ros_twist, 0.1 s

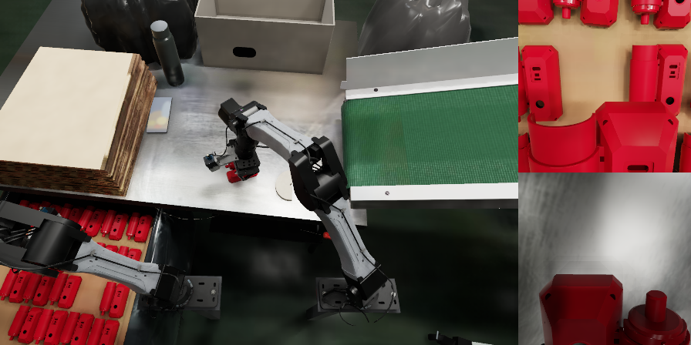R 360 86 40, -7 15 -99, 94 34 -1, 69. L 95 590 9, 15 -4 -99, -10 -99 2, 70. Camera -106 30 889, 47 0 -88, 1 -100 1

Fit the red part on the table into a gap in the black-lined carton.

right_twist: {linear: {x: 0.000, y: 0.000, z: 0.000}, angular: {x: 0.00, y: 0.00, z: 0.00}}
right_gripper: {position: 0.056}
left_twist: {linear: {x: 0.014, y: 0.005, z: -0.046}, angular: {x: 0.00, y: 0.00, z: 0.00}}
left_gripper: {position: 0.056}
